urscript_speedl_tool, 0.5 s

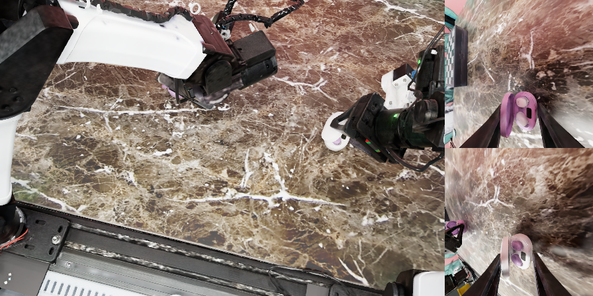R 206 664 335, -44 82 37, 75 57 -35, 43. L -71 665 447, -30 75 59, 82 52 -25, 51. Camera 700, 0 91 42, 100 0 0

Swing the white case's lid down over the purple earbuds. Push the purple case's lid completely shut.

speedl(in_tool([-0.001, 0.023, 0.010, 0.08, 0.00, 0.01]), a=5) # right
rq_move(178) # right
speedl(in_tool([0.001, 0.027, 0.003, 0.14, 0.01, 0.09]), a=5) # left
rq_move(178) # left
